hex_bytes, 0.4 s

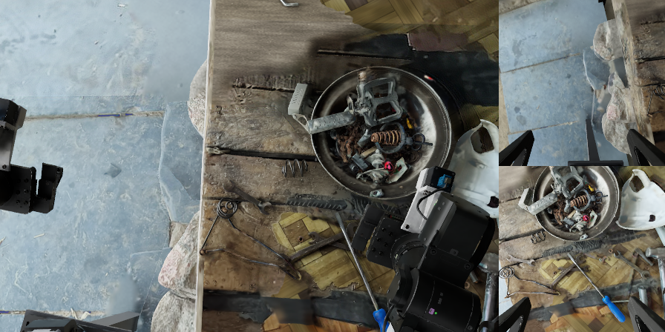R 222 777 71, 10 90 42, 94 5 -33, 95. L -331 761 160, 8 89 45, 98 2 -21, 95. Camera 1068, 0 98 21, 100 0 0

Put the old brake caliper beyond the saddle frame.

93282AA92762770B64399800800800800800800000
